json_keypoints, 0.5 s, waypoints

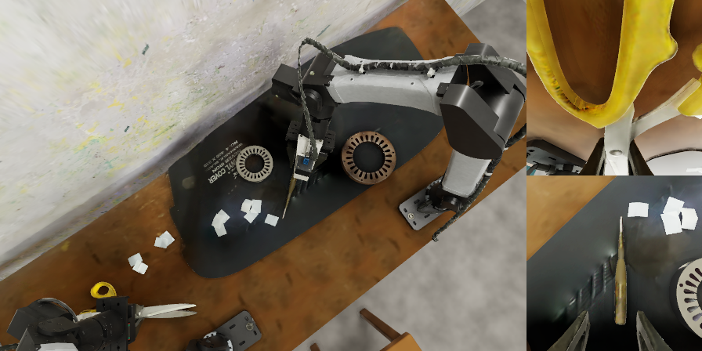R 235 -71 43, -42 45 -79, 75 66 -2, 44. L 156 403 40, -10 -19 -98, 88 -47 0, 21. Camera 153 88 764, 15 -10 -98, -54 -84 0
{"right": {"points": [286.1, -125.0, 137.5, 211.3, -92.3, 43.9, 259.3, -49.7, 42.5]}, "left": {"points": [167.5, 426.0, 157.1, 173.7, 393.4, 39.9, 137.3, 412.7, 39.9]}}

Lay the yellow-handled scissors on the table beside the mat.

{"right": {"points": [290.7, -118.0, 120.2, 217.1, -84.8, 25.9, 264.8, -42.6, 25.0]}, "left": {"points": [166.2, 425.7, 137.8, 162.5, 398.1, 20.6, 144.8, 407.4, 20.7]}}
